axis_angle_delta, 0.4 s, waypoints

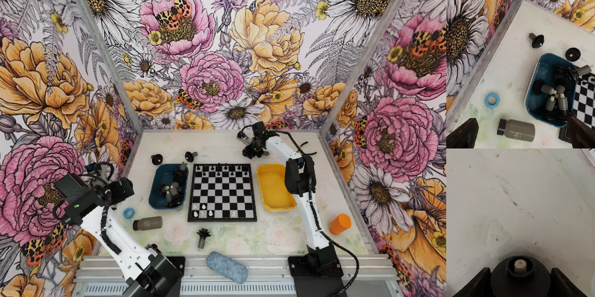R 572 -88 30, 40 32 -86, 79 -60 15, 65. L 207 435 255, 69 9 -72, 35 -91 22, 92. Camera -129 61 887, 64 -1 -77, 0 -100 1

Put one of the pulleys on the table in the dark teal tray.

right position: -2.1 0.5 5.0; rotation: -0.01 0.07 1.00 1.1; gripper: 2.4
left position: 0.0 0.0 0.0
